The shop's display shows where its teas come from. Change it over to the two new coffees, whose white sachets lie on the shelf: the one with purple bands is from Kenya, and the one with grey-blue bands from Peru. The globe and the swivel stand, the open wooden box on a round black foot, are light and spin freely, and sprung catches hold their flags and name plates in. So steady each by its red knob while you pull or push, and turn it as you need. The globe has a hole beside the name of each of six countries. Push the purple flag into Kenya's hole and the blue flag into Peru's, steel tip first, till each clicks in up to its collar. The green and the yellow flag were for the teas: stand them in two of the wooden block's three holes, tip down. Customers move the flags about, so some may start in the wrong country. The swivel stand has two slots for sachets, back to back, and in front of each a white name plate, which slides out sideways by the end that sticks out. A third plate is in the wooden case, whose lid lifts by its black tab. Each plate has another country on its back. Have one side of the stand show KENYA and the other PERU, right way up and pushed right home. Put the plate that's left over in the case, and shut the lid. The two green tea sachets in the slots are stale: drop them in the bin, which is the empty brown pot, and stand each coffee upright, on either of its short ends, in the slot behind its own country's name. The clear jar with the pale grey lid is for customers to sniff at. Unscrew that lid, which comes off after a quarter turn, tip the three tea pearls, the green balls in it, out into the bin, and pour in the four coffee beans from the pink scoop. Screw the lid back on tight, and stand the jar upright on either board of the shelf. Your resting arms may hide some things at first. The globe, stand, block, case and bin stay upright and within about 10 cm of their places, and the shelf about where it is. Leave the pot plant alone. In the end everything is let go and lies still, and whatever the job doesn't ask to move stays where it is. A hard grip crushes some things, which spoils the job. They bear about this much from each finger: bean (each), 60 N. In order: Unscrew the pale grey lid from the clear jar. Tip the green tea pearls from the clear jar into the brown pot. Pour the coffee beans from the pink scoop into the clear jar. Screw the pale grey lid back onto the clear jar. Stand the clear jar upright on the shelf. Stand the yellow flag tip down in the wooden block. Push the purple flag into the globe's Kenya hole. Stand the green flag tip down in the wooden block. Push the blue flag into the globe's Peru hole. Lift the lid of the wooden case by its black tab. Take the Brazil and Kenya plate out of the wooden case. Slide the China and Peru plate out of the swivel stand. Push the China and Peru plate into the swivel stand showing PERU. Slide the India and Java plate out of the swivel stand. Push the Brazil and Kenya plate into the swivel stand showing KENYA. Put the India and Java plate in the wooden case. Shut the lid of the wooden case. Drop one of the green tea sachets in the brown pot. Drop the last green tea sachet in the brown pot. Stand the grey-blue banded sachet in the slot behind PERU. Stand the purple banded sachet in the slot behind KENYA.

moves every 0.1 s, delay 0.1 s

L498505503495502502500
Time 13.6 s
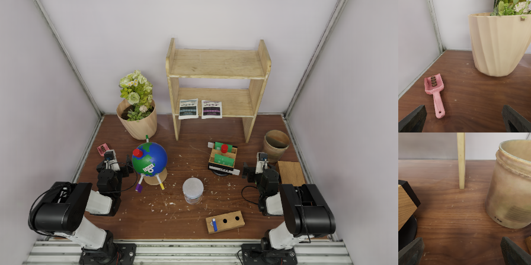C550 R569706373500536593600501499093 L407695374477517596597506522094

L496510506489503504500
L489501515485505505500
L485490523483507506500
L487478526482508503500
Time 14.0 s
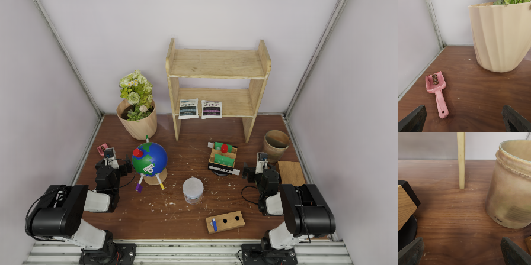C550 R569706373500536593600501499093 L404695377477524594597511521094

L494479523478509501500
L508482515475509496500
L517483509474508493500
L529480501473506491500
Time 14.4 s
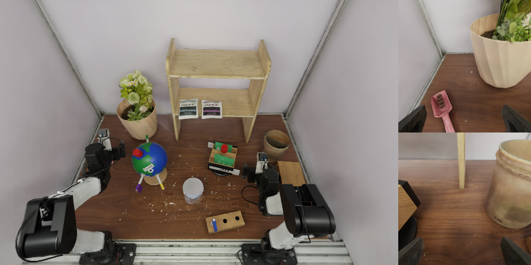C550 R569706373500536593600501499093 L400680387482534592598514514094

L537476496473505490500
L548473489474505491500
L550472484475503493500
L546484479477503497500
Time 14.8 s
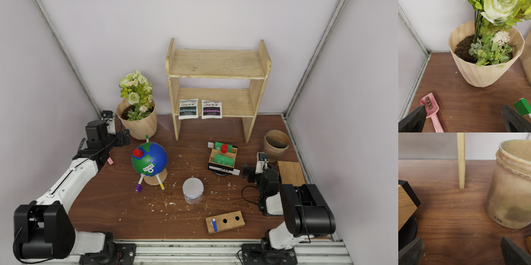C550 R569706373500536593600501499093 L414665391493550586600508503094

L539495478478503501500
L532504478480503503500
L519507483484501504500
L521503482487504506500
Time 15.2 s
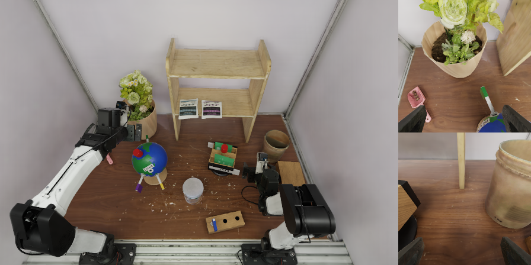C550 R569706373500536593600501499093 L429658387500563578600507494094

L525501481489507508500
L529497482490509509500
L535498480491511510500
L533501479490512511500
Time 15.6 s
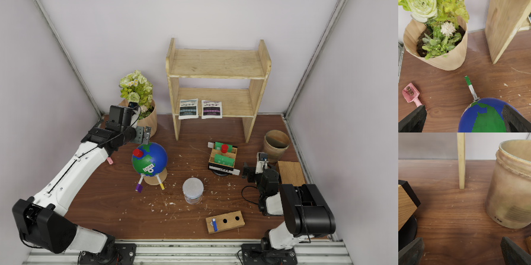C550 R569706373500536593600501499093 L440657382504570571598511484094

L526503480491511511500
L526505479491512512500
L527506477491513512500
L523506480492512511500
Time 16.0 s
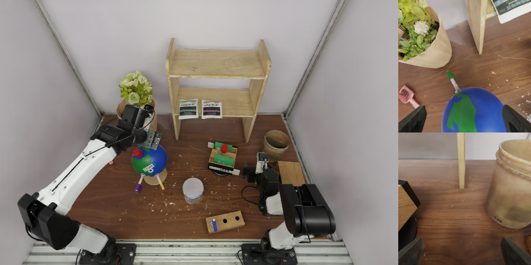C550 R569706373500536593600501499093 L451657376508575565593518469094

L524507479491513511500
L524509477491513512500
L521508479492512511500
L523511475491513510500
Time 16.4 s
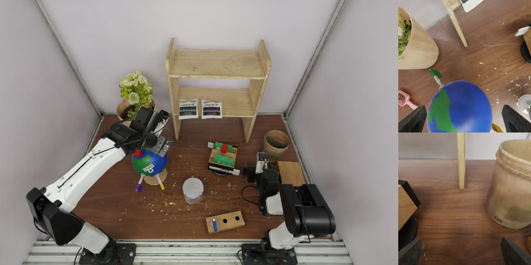C550 R569706373500536593600501499093 L462659370511581558586522454094

L522513474490513510500
L520512476490511509500
L522515473488511509500
L522518471487511508500
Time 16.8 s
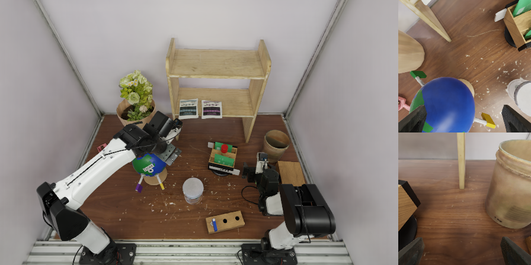C550 R569706373500536593600501499093 L470662363511586550577524441094

L522519469486510507500
L521523467484508506500
L520525466483506506500
L519527465482504505500
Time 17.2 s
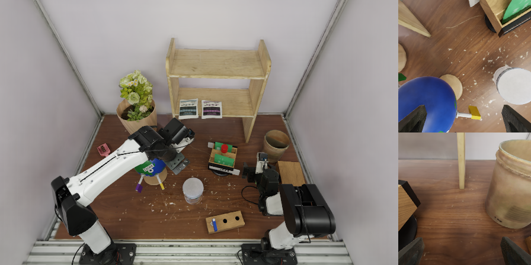C550 R569706373500536593600501499093 L479668355511592538568521430094

L518529464481502505500
L517529464480501505500
L515528466481500505500
L509519475485499504500
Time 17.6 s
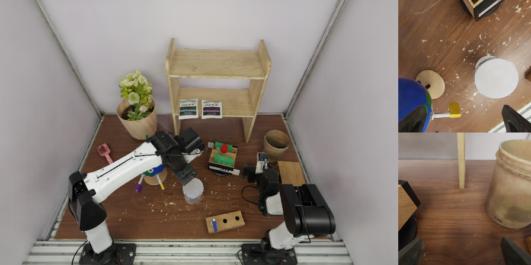C550 R569706373500536593600501499093 L486677346508597522563512424094

L505517478487498504500
L504514481489498504500
L504515481489498504500
L505515482490498504500
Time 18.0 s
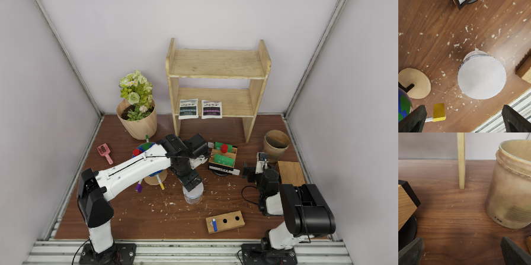C550 R569706373500536593600501499093 L489682341506599512563506423094

L503513484491498504500
L501511486492498504500
L499508489493498504500
L498508490494499504500
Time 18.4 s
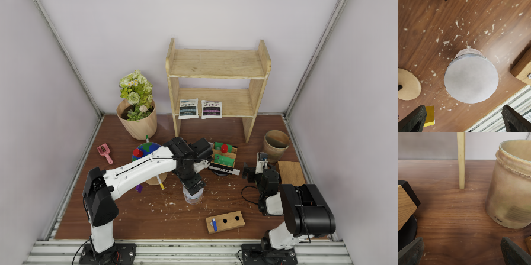C550 R569706373500536593600501499093 L492686338504600507563502423094

L498508491495499504500
L498509490495500505500
L498511490495500505500
L497510492495499505500
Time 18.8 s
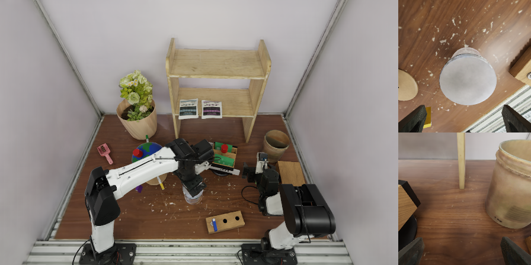C550 R569706373500536593600501499093 L492687337503600505563502422094

L496508493495499504500
L495506494496499504500
L495505494496499504500
L495505494496499504500
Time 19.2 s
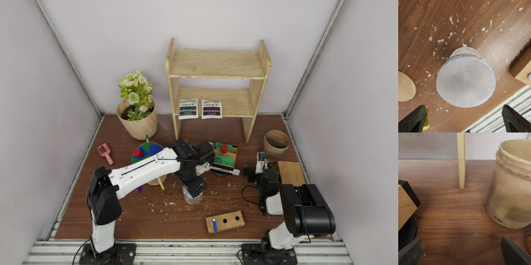C550 R569706373500536593600501499093 L493688336502600504563501422094

L495505494496499504500
L495503494497499503500
L497501495498499502500
L498499497
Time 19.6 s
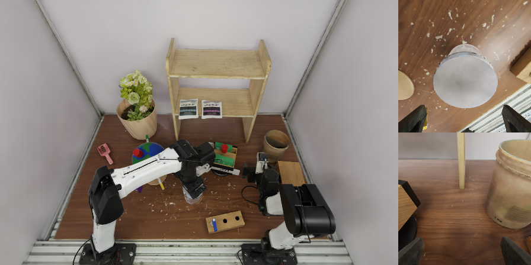C550 R569706373500536593600501499093 L492690335500600501563501422094

L499499498
hold
hold
hold
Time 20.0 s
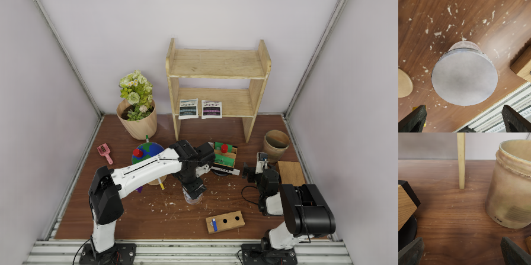C550 R569706373500536593600501499093 L491690334499600500564501423094

hold
L502504503
L504508505500500498500
L504514506
L504519505
L503522504
L502522504499500500500
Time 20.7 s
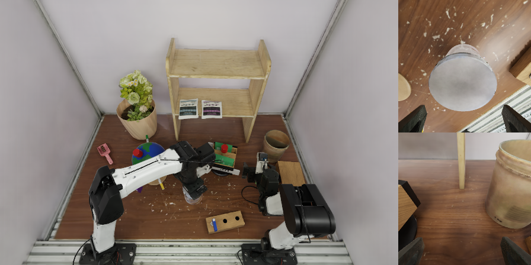C550 R569706373500536593600501499093 L492692335500600500564500423094

L505517507
L507514509499500501500
L509511511
L511506513
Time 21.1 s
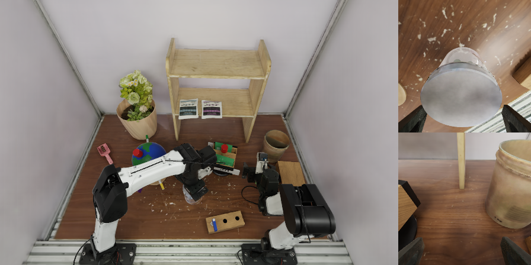C550 R569706373500536593600501499093 L494697336499600499564500423094

L506502510
L502500506
L498501504
L497501503
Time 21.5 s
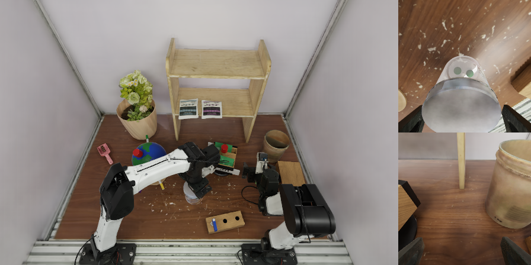C550 R569706373500536593600501499093 L497697338500600499564500423094

L498501503
L498501503
L498501503
L498501502
L499501501500501499476
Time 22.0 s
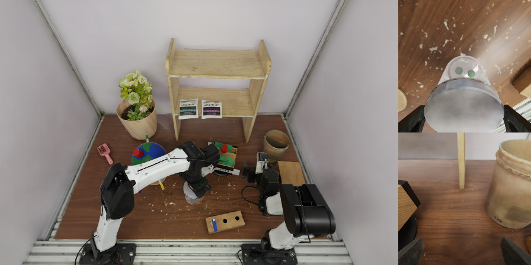C550 R569706373500536593600501499093 L496698338499600499564500423094

L500501500500501499476
L500501500500501499484
L500501500500501499485
L500501500500501499485
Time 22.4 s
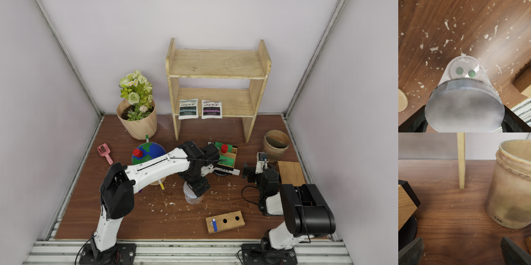C550 R569706373500536593600501499093 L496698339499600499564500423086

L499496499500500500490
L497491498
L499487499
L500483500
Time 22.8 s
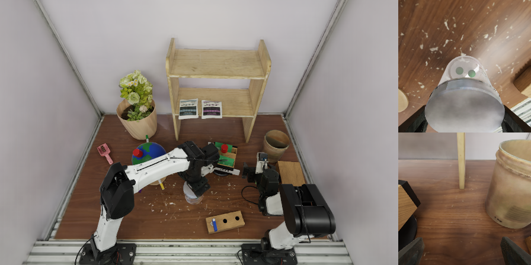C550 R569706373500536593600501499093 L496698339499600499563500423086

L501484500
L501488500
L498494499
L498496499
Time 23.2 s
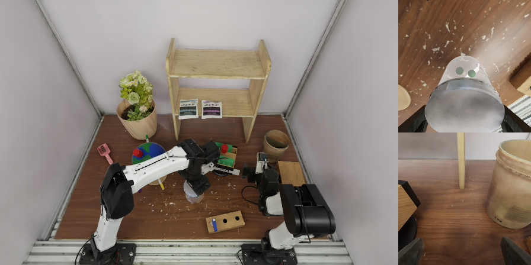C550 R569706373500536593600501499093 L497694339500600499563499423086

L499495499
L500496500
L500497500
hold
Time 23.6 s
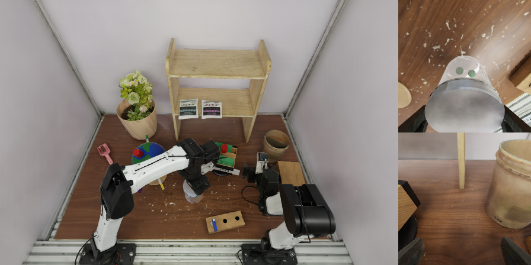C550 R569706373500536593600501499093 L496693339500600499563499423086

hold
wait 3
R500493500502499503500 L499494503501503496490
R501486501504498506500 L498488505501506492490
R500476500507497509500 L493482507502507488490
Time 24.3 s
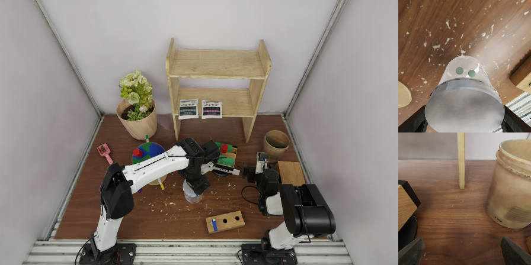C550 R569705373500536593600502500093 L496693339500600499563499422086

R499469500509497511500 L489475507504508485490
R496467499509496512500 L487468507505509484490
R495470497508496512500 L490466507506510483490
R485463492510492513500 L485462509508512480490
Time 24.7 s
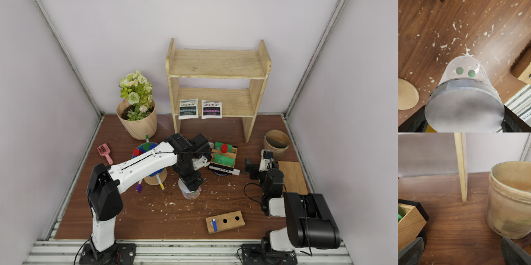C550 R569696374495526596599510502093 L491687341510600500559494420086

R474456488513488514500 L478459510510513477490
R459456482515483510500 L473454511513513475490
R449460479514479506500 L475449512516514473490
R450473480511480501500 L483458509516513477490
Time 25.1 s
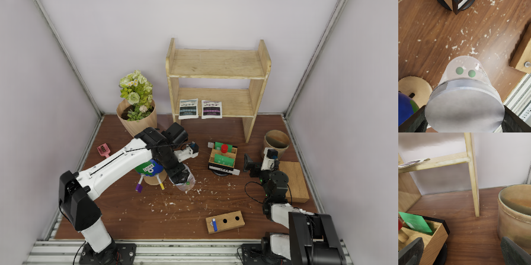C550 R563683370484511598597519514093 L481676345528596507553490416086

R459480484509483498500 L490470507513511482490
R466487486507486496500 L494479506511509485490
R468490487507487494500 L493482506510508487490
R463489484508485491500 L491484506509505488490
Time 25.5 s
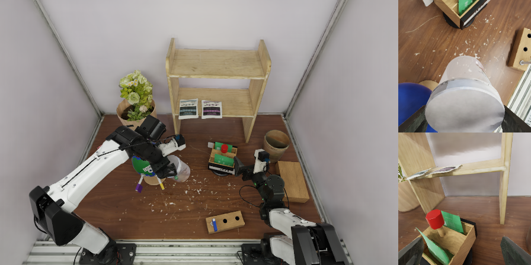C550 R550678366467504594593517532093 L474668348542590514547492412086

R459489483509484489500 L491484505509503490490
R462490484509485490500 L494486504508502491490
R462494483508485489500 L500490502506502493490
R461495483508485488500 L504492502505503494490
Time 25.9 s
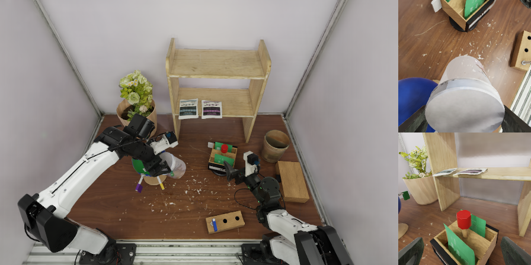C550 R538675361453501588588507547093 L469665349547587518547493412086

R464495484508486489500 L506493501505503495490
R463494483509485488500 L506493501505503495490
R461493484509485488500 L505493501505503495490
R463492486509486489500 L505493501505503495490
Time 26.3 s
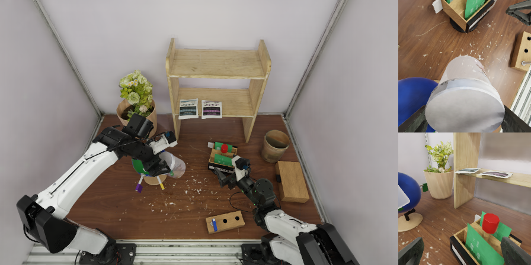C550 R526676356440502580580494560093 L469665349547586518547493412086

R462491486510486488500 L505494501504503496490
R461493486510486487500 L503494501503502497490
R463495487509487488500 L502497501
R462495488509487488500
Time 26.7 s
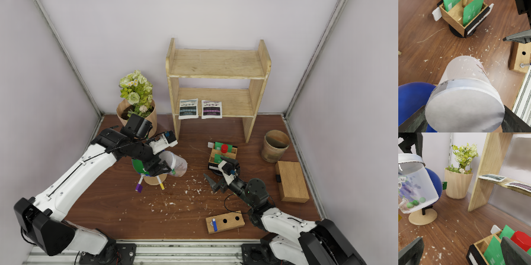C550 R514674351428503570568481571093 L470663349551584520545494411086

R461496488510488488500
R463495489510488488500
R467495491509491490500
R473495495509493491500
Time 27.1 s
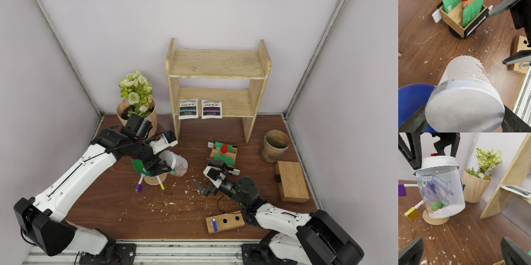C550 R501674346420506559554468578093 L470663349552583520544495410086

R476496496507494492500
R481496498506496494500
R484495499506497495500
R487495500505498496500
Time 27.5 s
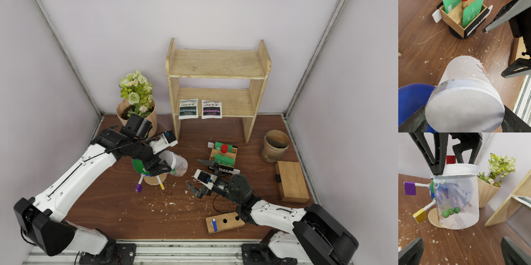C550 R494674344416509553546460579093 L470663349552583520544495410086

R488495501504499497500
R489493501503499498500
R489493500502499499500
R489493500502499499500
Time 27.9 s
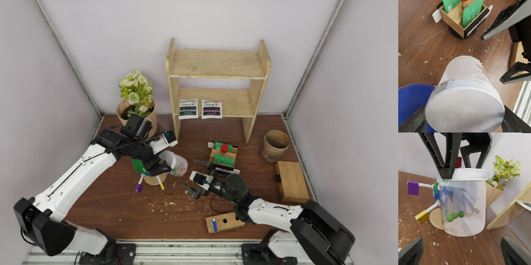C550 R491674343415510551542456579093 L470663349552583520544495410086

R491494501
R494495502
R496495502
R497494502
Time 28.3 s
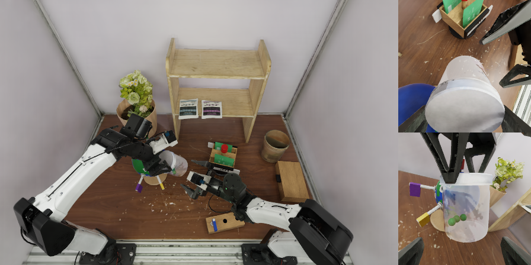C550 R489673343414510550541455579093 L470663349552583520544495410086

R497494502
R497495502
R498498501
hold
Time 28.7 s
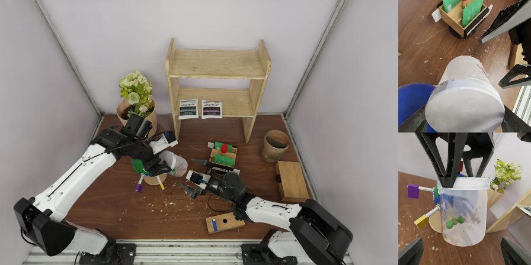C550 R488672344414509551542454579093 L470663349551583520544494410086

hold
hold
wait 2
R495498503
R490497507500501499500
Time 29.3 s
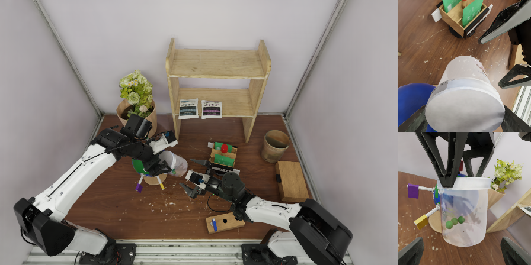C550 R488672344414510551542454579093 L470663349551583520544494410086

R483497511
R480497513
R485500510
R487501509
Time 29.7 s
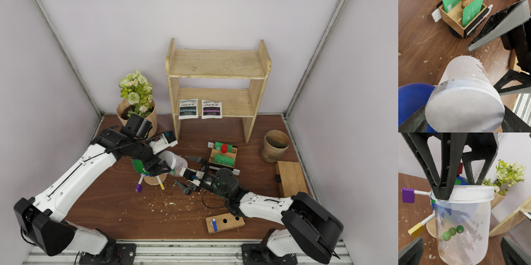C550 R483672347415511551541454579093 L470663349551583520544494410086

R489500508
R488499508
R489498507
R493496505
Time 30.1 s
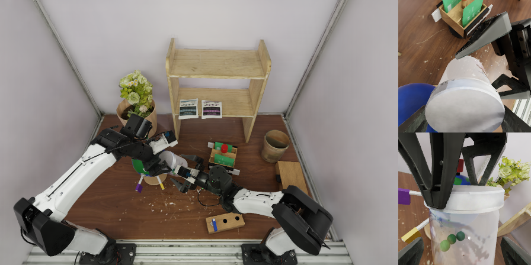C550 R479673349415513551541454579093 L470663349551583520544494410086

R494495504
R494495504502500503500
R492495504502500503500
R491495505
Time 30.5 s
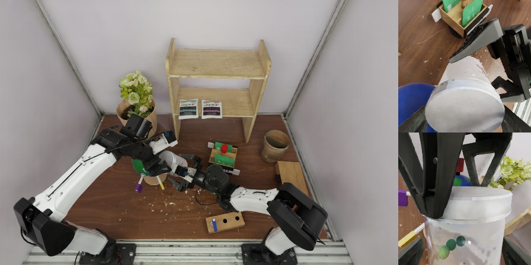C550 R476674351415513551541454579093 L470663349551583520544494410086

R494494504
R497492503
R499493501
R499493501
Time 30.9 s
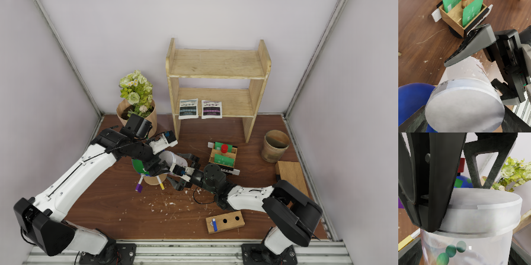C550 R475674352415513551541454579093 L470663349551583520544494410086

R499494501
R499495500
R500497500
hold
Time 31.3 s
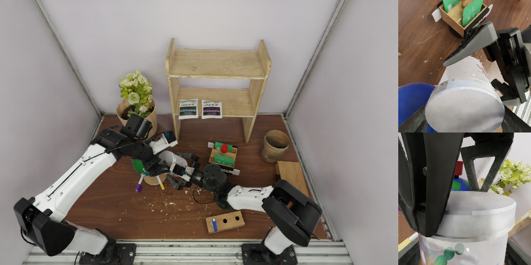C550 R474673352415511551542454578093 L470663349551583520544494411086

hold
R500501500499500499470
R500501500499500499470
R500501500499500499484
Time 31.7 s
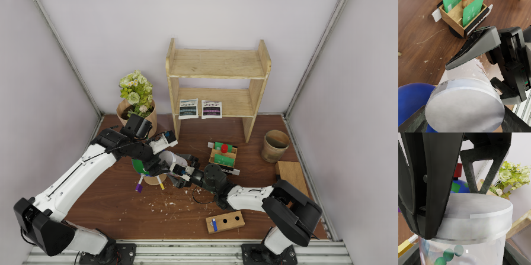C550 R474672352415510552542454578079 L470663349551583520544495411086

R500501500499500499486
R500501500499500499486
R500501500499500499486
hold
